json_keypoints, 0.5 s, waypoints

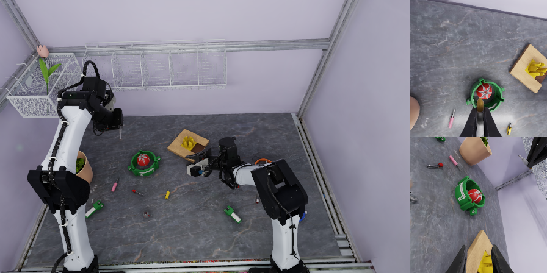R 403 -1 107, 27 93 -27, 61 5 79, 30. L 493 258 223, 41 -13 -90, 6 -98 17, 10. Camera -106 -60 888, 63 -1 -78, -2 -100 -1
{"right": {"points": [370.7, -112.1, 139.4, 387.3, -2.1, 87.9, 417.8, 0.4, 127.0]}, "left": {"points": [443.5, 273.8, 331.7, 493.7, 243.8, 225.9, 491.9, 272.9, 220.9]}}

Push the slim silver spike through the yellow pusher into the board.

{"right": {"points": [348.9, -125.2, 154.8, 364.8, -9.4, 118.3, 375.5, -6.2, 166.3]}, "left": {"points": [405.9, 168.9, 351.0, 444.9, 118.4, 248.9, 435.4, 133.5, 239.7]}}
